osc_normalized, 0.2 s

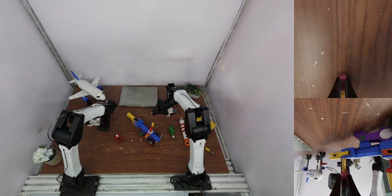R 381 -106 126, -11 72 -69, -99 -14 1, 10. L 325 235 16, 0 27 -96, 100 -1 0, 10. Camera -120 -53 896, 63 -1 -78, -1 -100 1

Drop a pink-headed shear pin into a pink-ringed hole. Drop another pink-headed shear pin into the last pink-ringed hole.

[-0.013, 0.110, 0.042, 0.115, 0.017, 0.048, 1.00, -0.001, 0.006, 0.001, 0.000, 0.000, 0.000, 1.00]
